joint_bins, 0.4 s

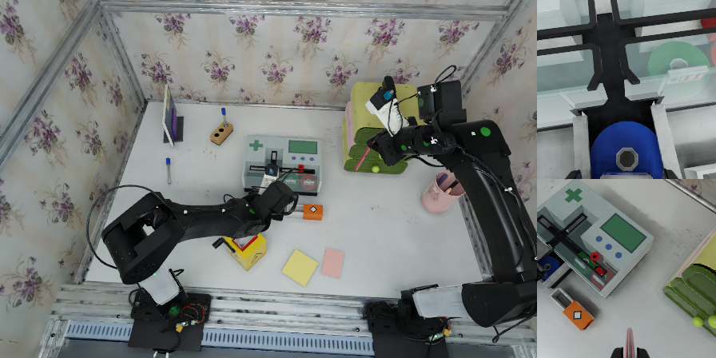R joints 14 80 94 -64 -16 -21, 325 -174 318, 54 42 -73, 64 -77 3, 6. L joints -50 92 46 -4 -30 -31, 306 62 75, 74 -11 -67, -16 -99 -1, 46. Camera -157 49 885, 54 2 -84, 5 -100 1

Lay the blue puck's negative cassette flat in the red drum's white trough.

128 128 128 128 128 128 0 129 128 128 128 129 128 121
